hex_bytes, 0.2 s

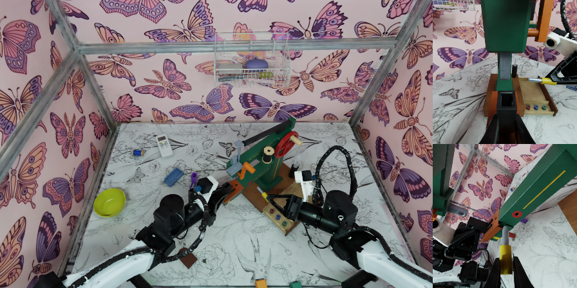R 153 682 350, -84 18 51, 40 85 36, 13. L 8 665 361, 77 13 63, 63 -2 -77, 18. Camera 880, -1 77 64, 100 2 0

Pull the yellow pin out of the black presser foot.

7FA8A880E7787F46ECFFF800800800800800800F8F
